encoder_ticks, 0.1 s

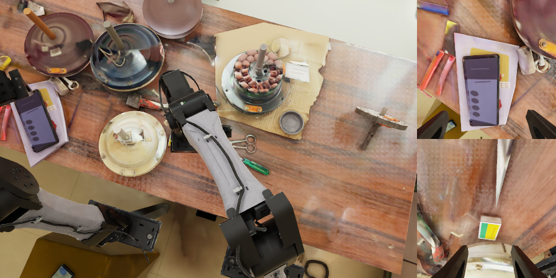R joints 44 117 93 -61 -11 115, 271 107 59, -8 20 -98, -95 -32 2, 54. L joints 56 109 96 -65 4 14, 233 535 125, 15 13 -98, 66 -75 0, 91. Camera 156 0 760, 19 5 -98, 29 -96 0
2544,3380,3104,1359,1925,3354,54,2689,3293,3145,1305,2088,2210,91

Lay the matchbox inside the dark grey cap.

2542,3393,3072,1419,1898,3355,54,2689,3293,3145,1305,2088,2210,92
